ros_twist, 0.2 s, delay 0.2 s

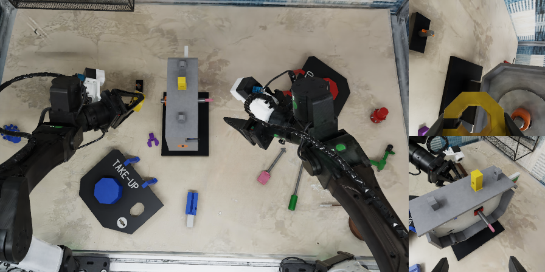R 329 -77 254, 44 73 -52, 86 -50 3, 57. L 396 164 104, 50 -70 -50, 19 -47 86, 46. Camera 33 -11 1002, 30 0 -95, 3 -100 1

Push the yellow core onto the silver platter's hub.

right_twist: {linear: {x: 0.000, y: 0.000, z: 0.000}, angular: {x: 0.00, y: 0.00, z: 0.00}}
right_gripper: {position: 0.058}
left_twist: {linear: {x: -0.020, y: -0.030, z: 0.033}, angular: {x: -0.52, y: 0.32, z: 0.31}}
left_gripper: {position: 0.000}
